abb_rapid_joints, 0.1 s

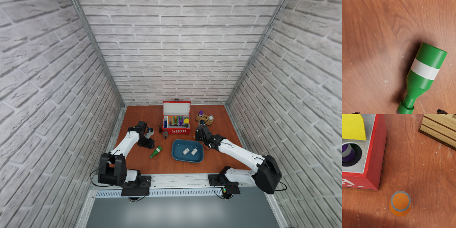R joints 38 70 46 -26 25 26, 299 -160 148, 70 3 -71, 4 -100 0, 48. L joints -9 78 52 -59 14 10, 224 224 91, 4 -25 -97, -34 -91 23, 62. Camera -124 69 906, 63 -1 -77, -2 -100 0
T_ROB_R: MoveAbsJ [38.0,70.0,45.9,-26.2,24.6,26.3], vmax, fine, tool0;
T_ROB_R: g_MoveTo 48.4;
T_ROB_L: MoveAbsJ [-8.6,78.3,52.2,-58.7,14.1,10.0], vmax, fine, tool0;
T_ROB_L: g_MoveTo 61.6;

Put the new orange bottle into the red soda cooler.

T_ROB_R: MoveAbsJ [36.2,73.2,45.2,-21.5,23.3,24.8], vmax, fine, tool0;
T_ROB_R: g_MoveTo 48.3;
T_ROB_L: g_MoveTo 61.8;
